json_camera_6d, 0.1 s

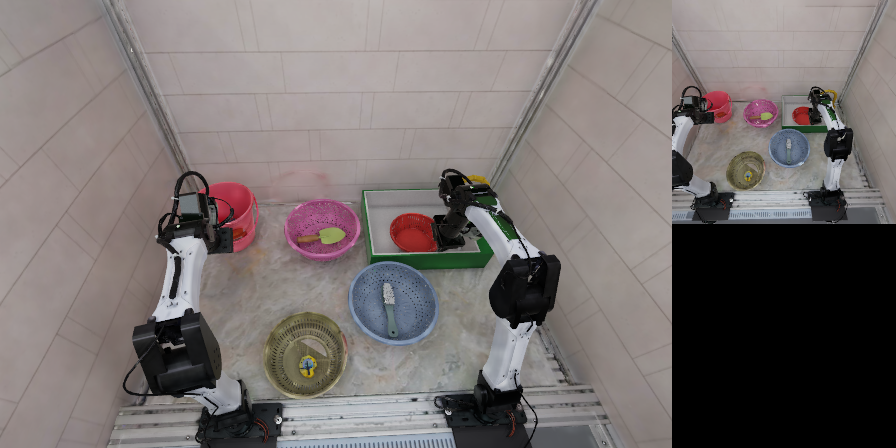R 316 62 932, -4 53 85, -9 -85 53, 36. L -336 54 860, -15 12 98, -99 6 -16, 60. Camera 909, 1 -65 -76
{"right": {"position": [0.316, 0.062, 0.932], "rotation": [-0.995, 0.054, -0.087, -0.092, -0.845, 0.526], "gripper": 0.036}, "left": {"position": [-0.336, 0.054, 0.860], "rotation": [0.076, 0.991, -0.111, -0.986, 0.058, -0.157], "gripper": 0.060}}

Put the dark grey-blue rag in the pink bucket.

{"done": true}
